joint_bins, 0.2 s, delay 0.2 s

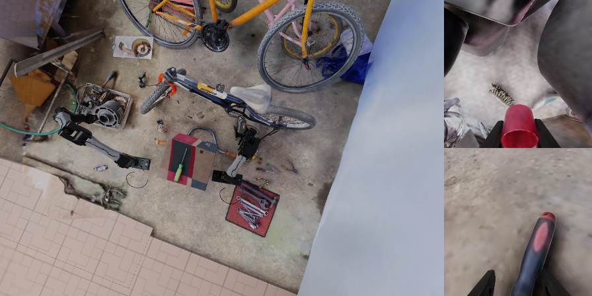R joints -19 135 42 42 -40 -26, 398 -351 22, 68 44 -59, 43 -89 -17, 50. L joints 63 150 119 -65 28 71, 279 710 72, 36 -30 -88, -17 -95 25, 32. Camera 99 -269 1445, 8 1 -100, 17 -99 1

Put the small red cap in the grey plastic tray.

128 128 128 128 128 128 139 128 128 128 128 129 128 0
